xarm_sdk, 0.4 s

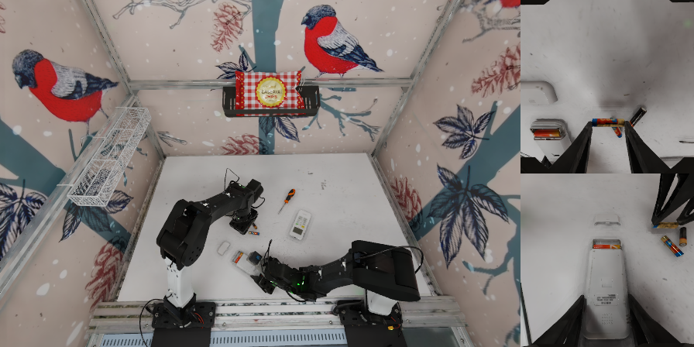R 137 65 14, 42 64 -65, 84 -54 1, 56. L 295 114 37, 0 -1 -100, 84 -54 0, 43. Camera -117 55 875, 64 -1 -77, -1 -100 0
right.set_servo_cartesian([137.4, 65.2, 13.6, 179.3, -49.6, 57.7])
right.set_gripper_position(506)
left.set_servo_cartesian([294.7, 114.0, 37.2, 179.9, 0.3, 57.5])
left.set_gripper_position(389)

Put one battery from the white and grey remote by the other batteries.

right.set_servo_cartesian([137.5, 65.4, 13.4, 179.3, -49.7, 57.8])
right.set_gripper_position(363)
left.set_servo_cartesian([299.1, 114.8, 23.6, 179.9, 0.4, 57.1])
left.set_gripper_position(297)
